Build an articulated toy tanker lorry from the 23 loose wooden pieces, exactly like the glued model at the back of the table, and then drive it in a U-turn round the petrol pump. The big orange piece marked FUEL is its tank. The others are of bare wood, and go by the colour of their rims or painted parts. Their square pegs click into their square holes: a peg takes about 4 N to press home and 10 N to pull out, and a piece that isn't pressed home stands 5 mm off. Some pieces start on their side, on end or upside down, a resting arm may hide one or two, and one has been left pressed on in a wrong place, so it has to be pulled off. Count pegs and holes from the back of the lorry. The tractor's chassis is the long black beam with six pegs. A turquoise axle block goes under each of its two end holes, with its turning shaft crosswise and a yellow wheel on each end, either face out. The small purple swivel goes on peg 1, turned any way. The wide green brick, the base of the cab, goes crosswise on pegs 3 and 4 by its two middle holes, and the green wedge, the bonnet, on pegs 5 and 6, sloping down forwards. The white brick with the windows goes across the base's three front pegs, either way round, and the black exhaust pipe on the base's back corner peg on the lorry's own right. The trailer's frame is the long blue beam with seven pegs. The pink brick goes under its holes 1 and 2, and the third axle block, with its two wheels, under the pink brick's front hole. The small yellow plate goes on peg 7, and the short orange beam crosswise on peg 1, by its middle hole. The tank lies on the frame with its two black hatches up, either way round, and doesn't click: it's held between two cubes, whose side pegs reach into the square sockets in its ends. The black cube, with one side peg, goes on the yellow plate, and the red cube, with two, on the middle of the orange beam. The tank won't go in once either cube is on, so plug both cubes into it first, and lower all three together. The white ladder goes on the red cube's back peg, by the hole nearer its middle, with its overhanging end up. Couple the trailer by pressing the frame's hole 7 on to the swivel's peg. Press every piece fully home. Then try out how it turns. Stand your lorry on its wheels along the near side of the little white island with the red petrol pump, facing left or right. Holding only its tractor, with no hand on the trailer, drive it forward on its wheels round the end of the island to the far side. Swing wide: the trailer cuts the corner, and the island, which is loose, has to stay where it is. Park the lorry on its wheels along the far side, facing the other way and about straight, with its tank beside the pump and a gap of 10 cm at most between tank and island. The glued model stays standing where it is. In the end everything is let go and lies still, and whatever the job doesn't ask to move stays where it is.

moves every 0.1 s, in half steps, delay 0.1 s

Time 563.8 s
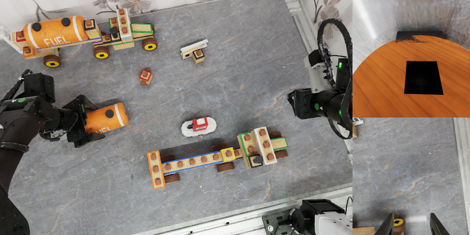C574 R582655310494587550599499514049 L444683299548586514469502595087

L485450505
L483448503
L485458501
L490470500
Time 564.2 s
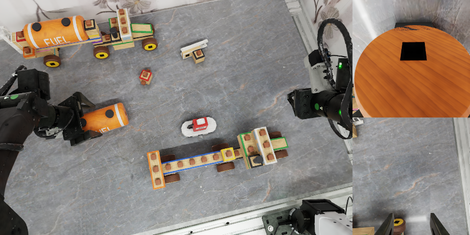C574 R582655310494587550599499514049 L443678300548586515469501595087

L494480501
L493482503
L493482505
L495484505
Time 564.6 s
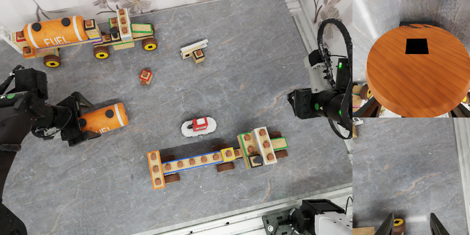C574 R582655310494587550599499514049 L443677299548587514469501595087

L497488505
L499494504
hold
hold
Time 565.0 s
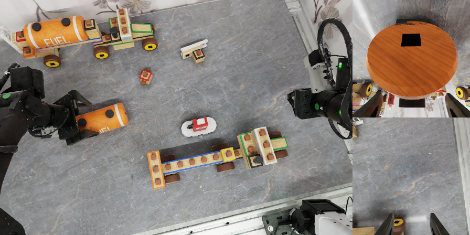C574 R582655310494587550599499514049 L442675300548586516469500595087

hold
R488506510 L497492497502502500500
R475510519502498500500 L493482496505504503500
R456518535504496501500 L486474491512512509500
R438524550506494501500 L481468486518518512500
R430526559508496500500 L478474481519522516500
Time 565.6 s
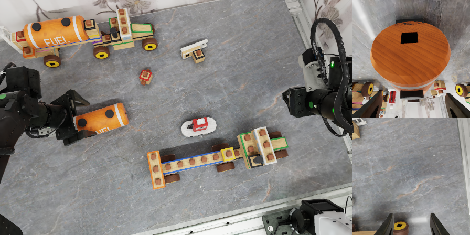C574 R578657312492586550599499517049 L441672300547586518471495596087

R429520564512498501500 L475486472517524518500
R433512565514498501500 L478502469515524517500
R434506570518498502500 L478508469512524519500
R432504571520498502500 L477508473514526519500
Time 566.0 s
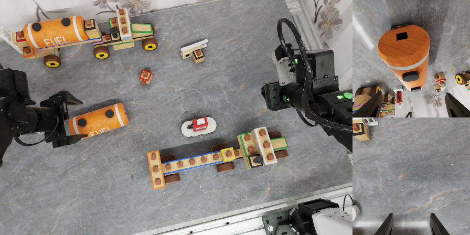C574 R567663319490586550598499522049 L437667297542588523482483597087

R427508572520496504500 L476506477518526522500
R423508571520496504500 L476504477518526522500
R423506573520496504500 L476506478518526522500
R423504571520494504500 L477504485520528523500
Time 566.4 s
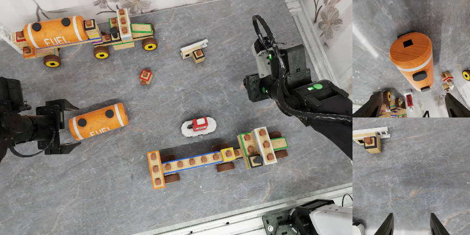C574 R556667328487583554597498526049 L434666292538589524495476597087

R421504571519494506500 L476506487519528525500
R422506569519494506500 L476506487519528525500
R420508569517494506500 L476506487519528525500
R418510566517494508500 L474506486519528527500
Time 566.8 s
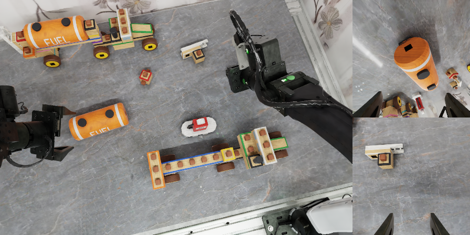C574 R544669337483579559595498531049 L432665289532590528510467594087

R418510566515494507500 L472506488518528529500
R428510558515496507500 L475506491517526526500
R428514558513496507500 L472506488518530529500
R429518556513496507500 L468504485520534533500
